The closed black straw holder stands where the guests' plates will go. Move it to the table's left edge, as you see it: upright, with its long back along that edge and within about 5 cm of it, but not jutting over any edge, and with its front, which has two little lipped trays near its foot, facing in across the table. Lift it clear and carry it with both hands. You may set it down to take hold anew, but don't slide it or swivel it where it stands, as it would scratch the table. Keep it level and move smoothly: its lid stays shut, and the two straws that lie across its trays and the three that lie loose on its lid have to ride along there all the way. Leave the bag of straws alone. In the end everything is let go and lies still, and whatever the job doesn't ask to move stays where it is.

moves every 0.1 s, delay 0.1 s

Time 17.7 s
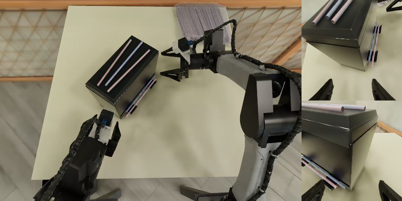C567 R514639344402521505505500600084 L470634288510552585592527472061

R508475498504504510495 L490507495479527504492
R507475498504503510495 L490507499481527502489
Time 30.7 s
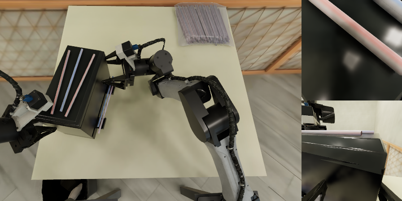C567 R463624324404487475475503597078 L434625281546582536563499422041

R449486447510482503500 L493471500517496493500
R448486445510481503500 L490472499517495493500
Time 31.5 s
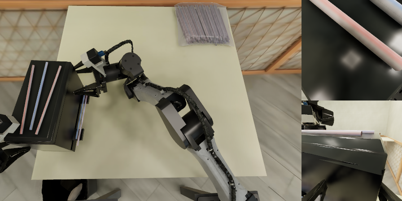C567 R441626314409487461461503592078 L418626267539581544575501433041

R476495448514485507500 L498494518516496495500
R484497452514486507500 L504495523516497495500
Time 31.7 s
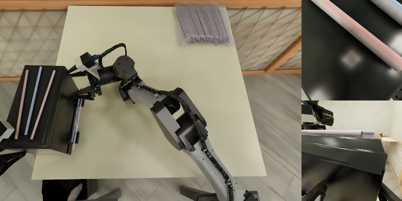C567 R437628313409487460459503591078 L416628265537581545576501435041

R487497453514486507500 L507495525516497495500
R487496452515486508500 L507495525516497494500
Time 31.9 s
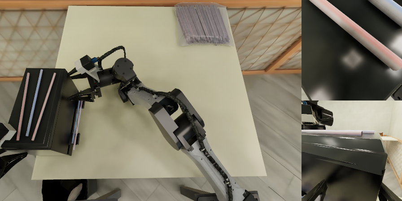C567 R437631313409487460459504591078 L415631264537581545576501436041

R486497452514485507500 L507493525516498494500
R486496451513485506500 L507490524515498494500
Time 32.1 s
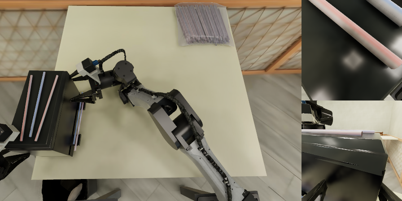C567 R437635312409487460459504591078 L415634264537581545576501436041

R486495451512484505500 L508488524515498494500
R487496451510484503500 L508485523515498494500
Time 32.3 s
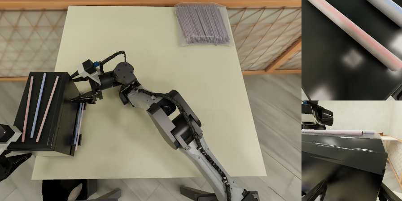C567 R437636313410487459459502591078 L415635265537581545576501436041

R487499450509484502500 L508485523515498494500
R487502450508484501500 L508484523514498494500
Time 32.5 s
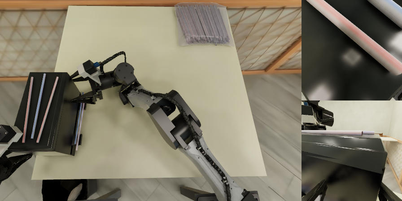C567 R437636313410486459459501591078 L415636264537581545576502436041

R487505450507484500500 L508485522514498494500
R487507450506483499500 L509485522513498494500
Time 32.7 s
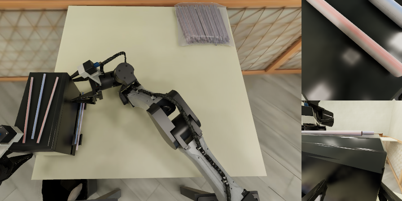C567 R437636313410486459459501591078 L415637264536581545576502436041

R487510450506483498500 L509485522513498494500
R487512450505483498500 L509486521513498493500
R487512450505483498500 L509486521513498493500
R487512450505483498500 L509486521513498494500
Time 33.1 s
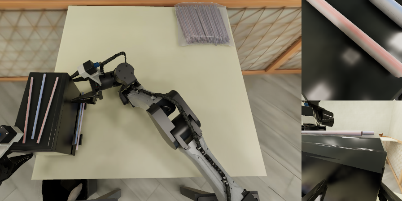C567 R437636312410486459459501591078 L415637264536581545576502436041

R487512450505483497500 L509486521513498494500
R487512450505483497500 L509486521513498493500
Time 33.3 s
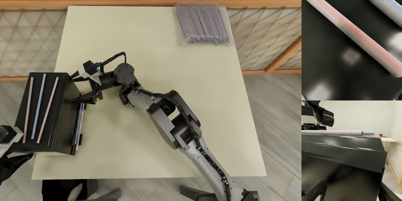C567 R437636312410486459459500591078 L415637264536581545576502436041

R487512450505483497500 L509486521513498493500
R487512450504483497500 L509486521513498494500
R487512450504483497500 L509486521513498494500
R487512450504483497500 L509486521513498494500
R489510458504486498500 L507488518511498494500
R490508466503488498500 L506491515509499495500
R493505477502492499500 L504494510506499497500
R495503488501496499500 L503497505503500498500
R499501495501498500500 L500499501502500499500
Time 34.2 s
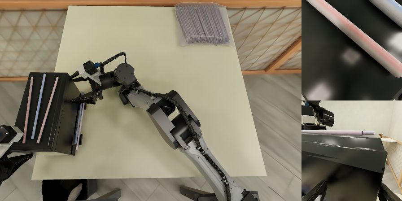C567 R437636312410486459459500591078 L415637264536581545576502436041

R503500502500500500500 L497500496500500499500
R509500504500500500504 L493500491500500499509
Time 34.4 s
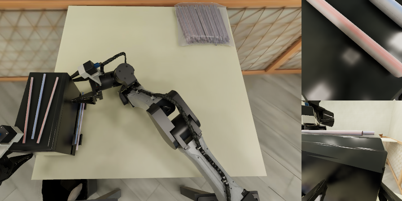C567 R437636312410486459459500591078 L415637264537581545576501435041

R516500506 L489499486500500499509
R519489509500499500507 L490489487500501500522
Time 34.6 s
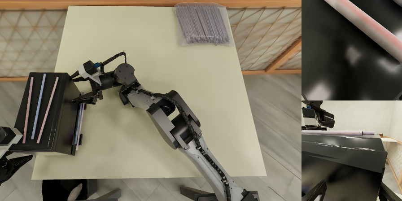C567 R437636312410486459458500591080 L414638263537581545577501436047

R522479516500500499505 L494480491500502500517
R523467521499500499507 L497473494501502500526
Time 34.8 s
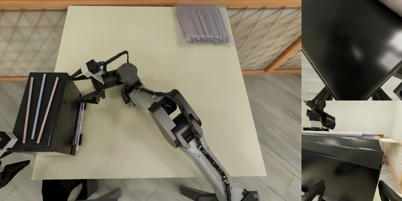C567 R440635314410486458458499591084 L411638261536581546577501436061

R522454522500499500505 L500471494500501498517
R518446519501499501506 L502473493499501497520
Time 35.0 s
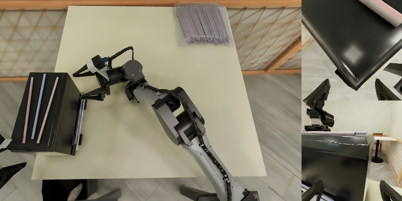C567 R444634318410487459458502591088 L409635261535582546576504436077

R516445515502499502500 L504476494499501497512
R511457508 L506481494499500496507
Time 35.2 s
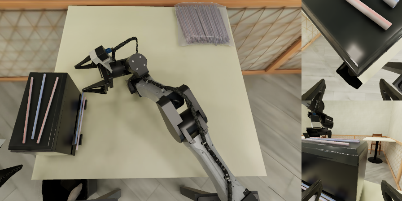C567 R446629322410486459458501591092 L408631260535582546576504435090

R508463504 L507485495499500496500
R504468501 L506489496499500496500
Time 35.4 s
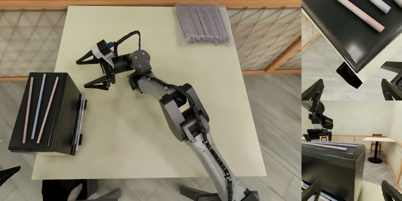C567 R448626323410486459458502591092 L408629260535581546576504435093

R503472500503500502500 L505491497499500497500
R502474500503500502500 L505492498
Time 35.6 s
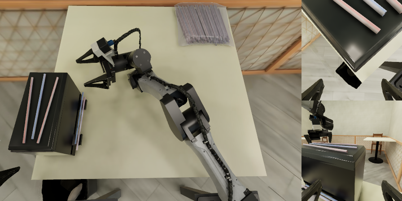C567 R448625323410486458457503590092 L409629259536581546576503435093

R502474500503500502500 L504492498
R502474500503500502500 L504492498
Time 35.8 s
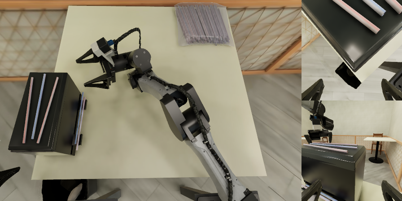C567 R448625323410487458457503590092 L409629259536581546576502435093

R502475500503501502500 L504493498
R502477500503501502500 L503496499
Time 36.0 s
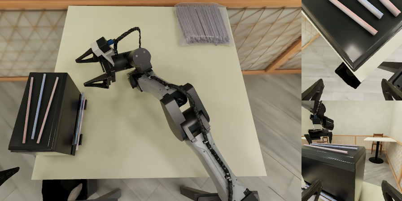C567 R448624323410487458457502590092 L409628259537581545576502435093

R502481500 L502498499
R501492501
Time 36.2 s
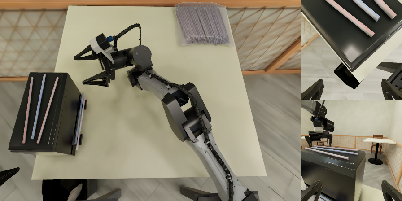C567 R449619323411486457457499590092 L410627259538581545576500435093

R500506502
R499513502497500498500
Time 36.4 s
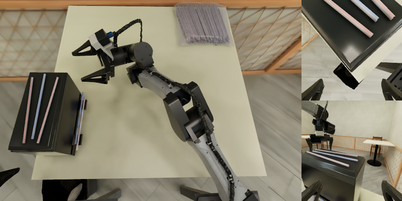C567 R449615323411486457457497590092 L410627259538581545576500435093

R499512502497500498500
R499510501
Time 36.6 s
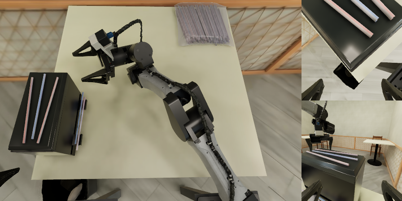C567 R449616323411486457457498590092 L410627259538581545576500435093

R499509501
R499509501
